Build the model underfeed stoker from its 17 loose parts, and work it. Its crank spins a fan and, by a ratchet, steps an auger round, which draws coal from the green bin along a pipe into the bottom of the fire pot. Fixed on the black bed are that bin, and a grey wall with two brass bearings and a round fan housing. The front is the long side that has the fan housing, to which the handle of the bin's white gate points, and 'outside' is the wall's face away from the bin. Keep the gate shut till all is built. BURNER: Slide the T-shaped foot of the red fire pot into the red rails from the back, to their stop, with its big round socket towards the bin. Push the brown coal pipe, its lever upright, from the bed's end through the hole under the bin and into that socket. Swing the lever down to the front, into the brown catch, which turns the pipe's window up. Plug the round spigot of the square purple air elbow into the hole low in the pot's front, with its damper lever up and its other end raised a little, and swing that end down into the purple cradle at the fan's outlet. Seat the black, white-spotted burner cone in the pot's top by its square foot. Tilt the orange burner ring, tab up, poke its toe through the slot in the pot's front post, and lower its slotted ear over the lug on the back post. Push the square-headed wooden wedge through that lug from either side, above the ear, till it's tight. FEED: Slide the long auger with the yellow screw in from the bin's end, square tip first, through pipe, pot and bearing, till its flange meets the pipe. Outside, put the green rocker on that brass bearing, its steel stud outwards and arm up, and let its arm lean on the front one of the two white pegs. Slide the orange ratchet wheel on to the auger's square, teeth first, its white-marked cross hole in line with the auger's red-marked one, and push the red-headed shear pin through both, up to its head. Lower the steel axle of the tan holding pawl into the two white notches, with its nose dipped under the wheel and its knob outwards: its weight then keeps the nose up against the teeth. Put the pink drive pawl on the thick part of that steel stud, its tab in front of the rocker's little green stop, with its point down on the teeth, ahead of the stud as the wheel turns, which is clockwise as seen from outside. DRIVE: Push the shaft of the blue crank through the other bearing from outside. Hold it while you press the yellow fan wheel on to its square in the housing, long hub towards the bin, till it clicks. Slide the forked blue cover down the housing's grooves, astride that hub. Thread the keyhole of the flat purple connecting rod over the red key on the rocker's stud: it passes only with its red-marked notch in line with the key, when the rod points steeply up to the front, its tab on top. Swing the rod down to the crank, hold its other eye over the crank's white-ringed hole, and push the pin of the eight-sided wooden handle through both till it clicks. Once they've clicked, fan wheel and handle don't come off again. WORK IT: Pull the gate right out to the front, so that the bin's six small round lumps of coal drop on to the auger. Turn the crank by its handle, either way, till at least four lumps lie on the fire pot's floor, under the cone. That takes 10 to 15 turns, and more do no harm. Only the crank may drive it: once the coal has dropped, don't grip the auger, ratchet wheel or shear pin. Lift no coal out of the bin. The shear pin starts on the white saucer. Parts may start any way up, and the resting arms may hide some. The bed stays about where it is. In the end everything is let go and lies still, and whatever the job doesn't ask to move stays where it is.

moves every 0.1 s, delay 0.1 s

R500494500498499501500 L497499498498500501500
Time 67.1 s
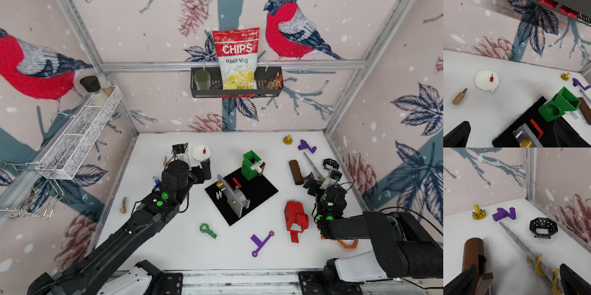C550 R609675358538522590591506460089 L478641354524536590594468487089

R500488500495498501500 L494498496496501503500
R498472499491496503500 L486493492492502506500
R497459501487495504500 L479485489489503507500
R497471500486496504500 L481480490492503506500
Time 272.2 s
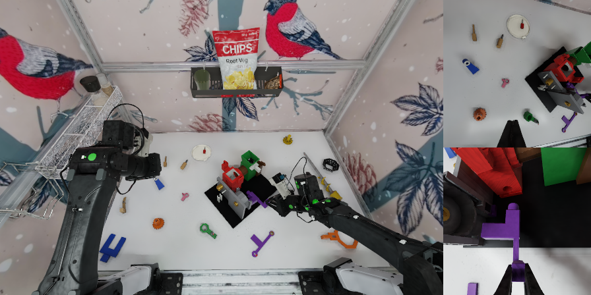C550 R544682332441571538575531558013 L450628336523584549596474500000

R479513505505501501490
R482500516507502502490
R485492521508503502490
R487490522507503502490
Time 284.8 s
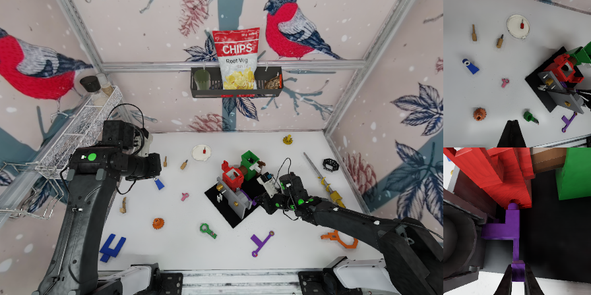C550 R535686337441570541575528560013 L450628336523584549596474500000

R500502501
R499502501
R499501501
R499501501
R499502501
R499502501
R499502501
R499502501
R499502501
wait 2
R499498502
R499498502
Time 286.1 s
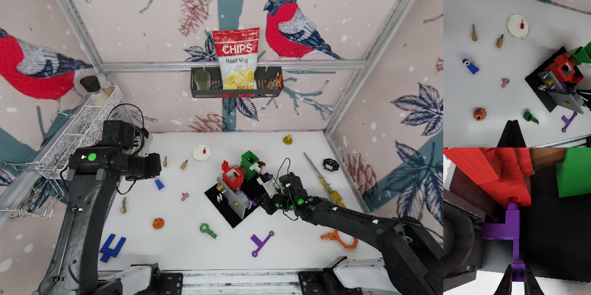C550 R535687337441570540575529559013 L450628336523584549596474500000

R499498502
R498498504502500501490
R497498506503500501490
R497498506503500501490
R497497505503500501490
R499495502
R501495499501500500490
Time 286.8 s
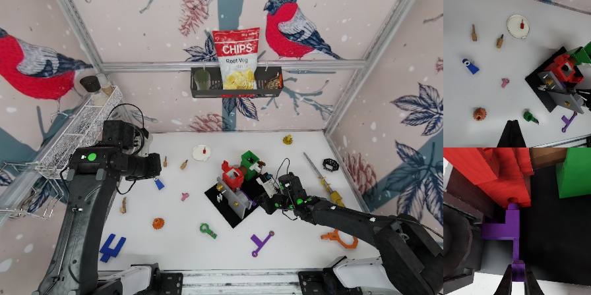C550 R535687338441570540575529560013 L450628336523584549596474500000

R501495499
R501496499
R500495499
R501495500
R501495500
R501495500
R500495499
R500495499
R501496500
R501495500
R501496500
R500496500
R500496500
R500496500
R501496500
R501495500
R501496500
R500496500
R499495501
R499495503502500501490
R499495503
R499495503
R499495501
R500496500501500501490
R500496500
R500496500
R500496500
R500496500
R500496500
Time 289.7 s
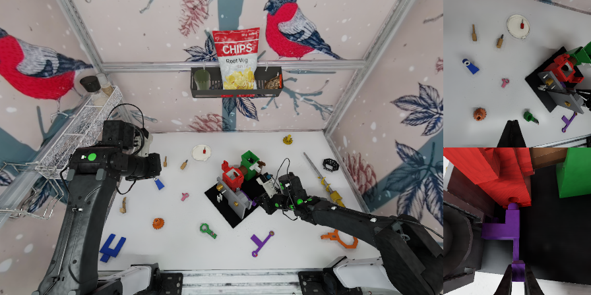C550 R535687338441570540575529560013 L450628336523584549596474500000

R500498500
hold
hold
hold
hold
hold
hold
hold
hold
R500501500
R500501501
R499501501
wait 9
R499502503500501499490
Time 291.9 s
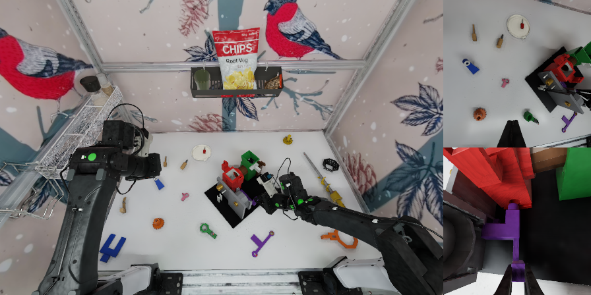C550 R535686338441569541575529560013 L450628336523584549596474500000

R499502506
R500501506
R500498506
R500496502
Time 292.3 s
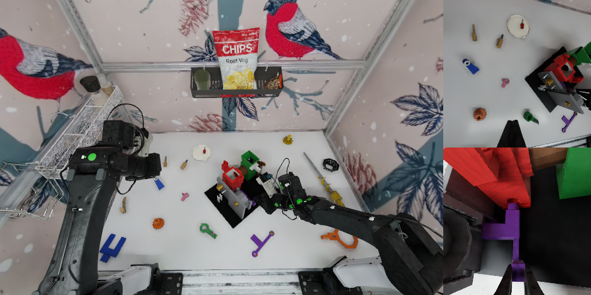C550 R534687338441570540575529560013 L450628336523584549596474500000

R501495499
R501495500
R502495500
R502495500
R502495500
R502495500
R502495500
R501496500
R501497501
hold
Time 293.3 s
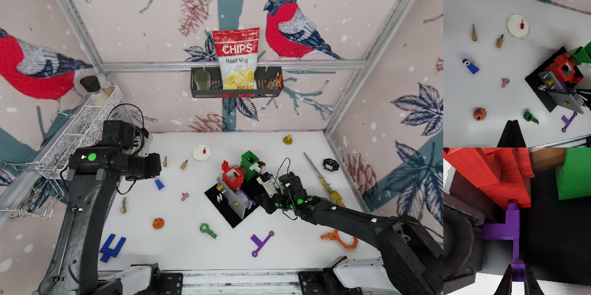C550 R535686338441570541575529560013 L450628336523584549596474500000

hold
hold
hold
hold
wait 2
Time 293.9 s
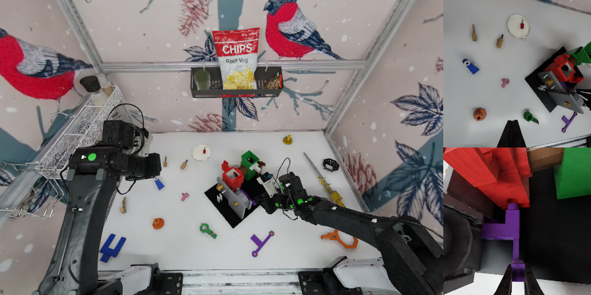C550 R535687338442570541576528559013 L450628336523584549596474500000

hold
R499498501
R498498501
R497498502
R496498503
R496498504
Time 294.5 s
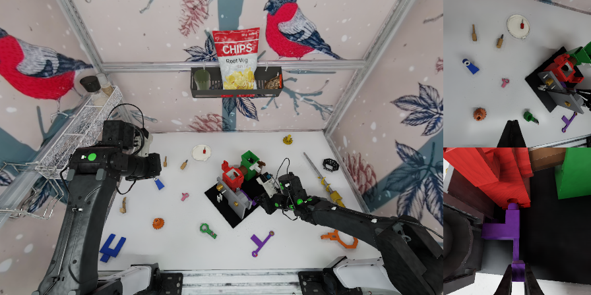C550 R535686338442570541576528559013 L450628336523584549596474500000

R496499505
R497501505
R498502504
R498504503
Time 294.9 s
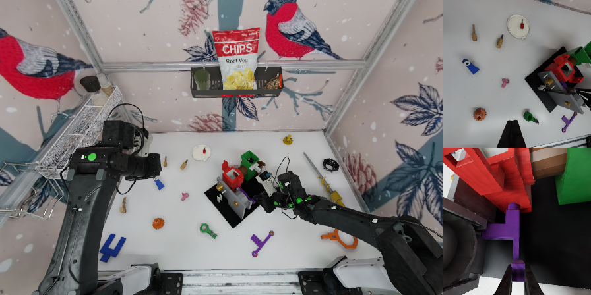C550 R534685339441569542575528560013 L450628336523584549596474500000

R498505503
R498505503
R499505503
R499504503
R499504503
R499504503
R499504503
R499504503
R499504502
R499502501
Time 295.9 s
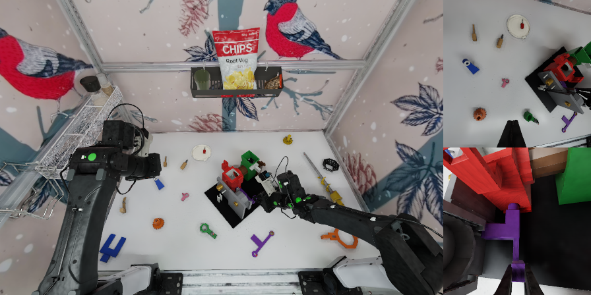C550 R533686339442570541576528559013 L450628336523584549596474500000

hold
hold
hold
hold
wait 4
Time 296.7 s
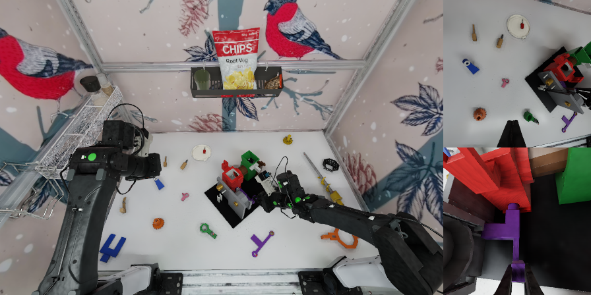C550 R533686339442570541576528559013 L450628336523584549596474500000

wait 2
R501501499
hold
R502501497
R503501495
R504501494
R504501493
R504501493
R504501494
R504501494
R504501494
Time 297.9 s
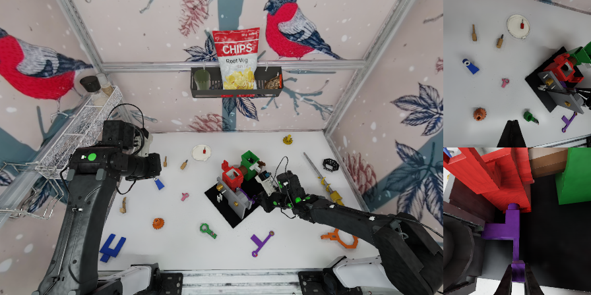C550 R533686339442570542576528559013 L450628336523584549596474500000

R504501494
R504501494
R504501494
R503501495
R502502497
R502502498
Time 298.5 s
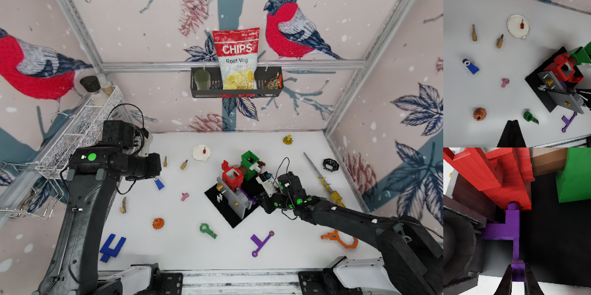C550 R534685338442569542576528559013 L450628336523584549596474500000

R502502498
R501502498
R501502498
R501502498
R501502498
R501502498
R501502499
R501502499
R501502499
R501501499
R501501499
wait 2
R501501499
R501501499
R501501499
R501501499
R500501498
R499502499499500501490
R497503500499499502490
R497503501
R497502501
R498501500499499501490
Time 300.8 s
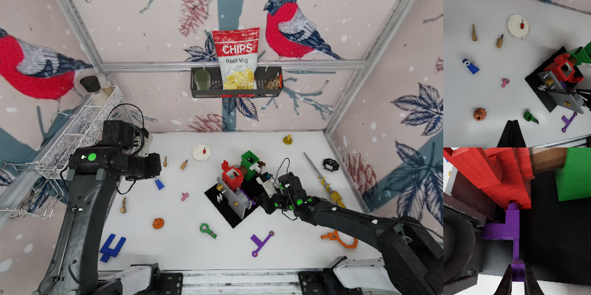C550 R534686338442570542576528559013 L450628336523584549596474500000

R499501498
hold
hold
hold
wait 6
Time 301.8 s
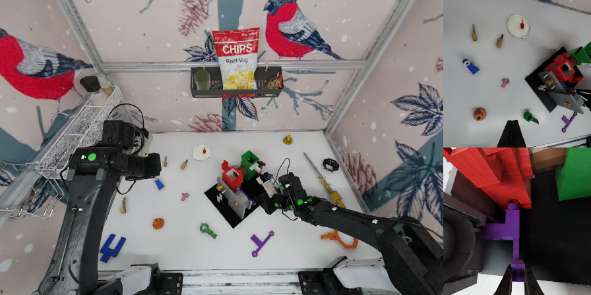C550 R534686338441569542576529559013 L450628336523584549596474500000

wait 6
R500502502500501499490
R500504503
R500504503
R500503503
